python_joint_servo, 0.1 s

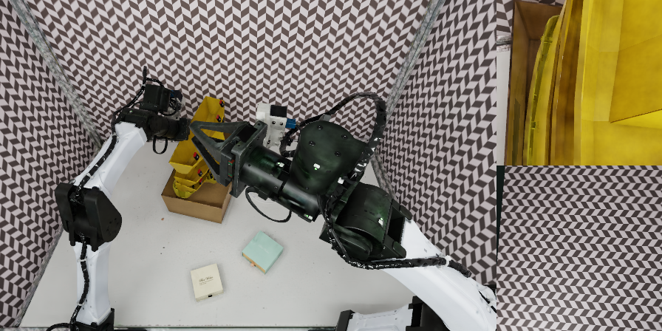R joints 63 73 105 -26 6 89, 179 12 585, 54 84 9, 4 8 -100, 24. L joints -14 126 129 -50 8 -7, 559 143 231, 61 -30 -73, -23 -95 20, 3. Camera -117 -60 870, 64 1 -77, 0 -100 0
right.servo_j([1.102, 1.277, 1.837, -0.455, 0.109, 1.559])
right.gripper.move(0.024)
left.servo_j([-0.249, 2.203, 2.257, -0.877, 0.145, -0.130])
left.gripper.move(0.003)

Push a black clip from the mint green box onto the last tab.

left.servo_j([-0.247, 2.201, 2.207, -0.813, 0.136, -0.130])
left.gripper.move(0.000)
